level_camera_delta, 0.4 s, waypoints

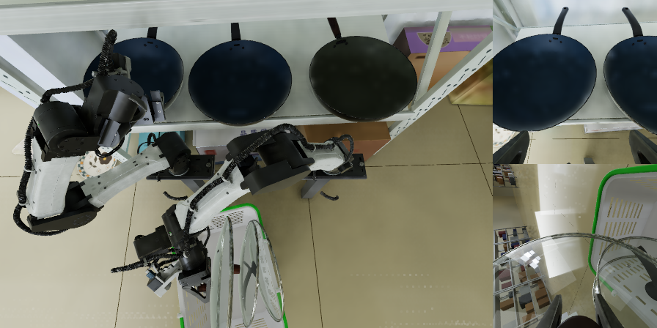R -127 662 -94, 27 51 -82, -18 86 48, 32. L -277 486 358, -2 57 82, 100 2 1, 94. Camera 1082, -4 94 35, 100 4 0

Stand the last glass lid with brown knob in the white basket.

R509641504501493498468 L500500500500500500501
